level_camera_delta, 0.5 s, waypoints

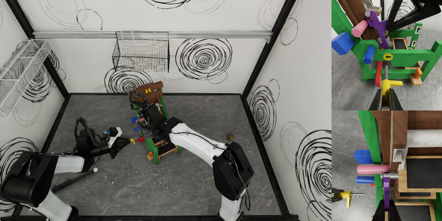R -70 721 500, -32 75 58, 88 1 47, 5. L -174 779 458, 84 26 47, 48 1 -88, 13. Camera 897, 1 77 64, 100 -1 0

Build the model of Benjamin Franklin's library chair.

R500495502500500500495 L507500504500500500487
